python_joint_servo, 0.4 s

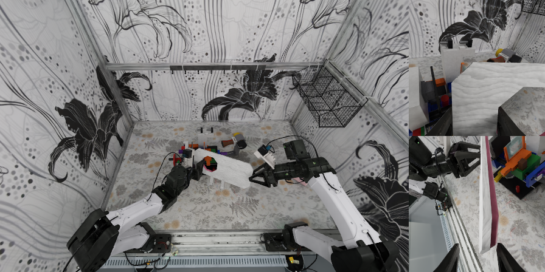R joints 9 63 62 -65 -52 -23, 193 -141 255, 12 82 -56, 75 -45 -49, 47. L joints -41 67 27 25 -11 -14, 304 88 199, 85 -48 -23, -45 -88 17, 46. Camera -129 58 895, 64 0 -77, -1 -100 -1
right.servo_j([0.160, 1.103, 1.088, -1.139, -0.912, -0.409])
right.gripper.move(0.047)
left.servo_j([-0.716, 1.164, 0.467, 0.439, -0.185, -0.250])
left.gripper.move(0.046)

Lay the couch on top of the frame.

right.servo_j([0.245, 1.098, 0.998, -0.934, -0.858, -0.270])
left.gripper.move(0.001)
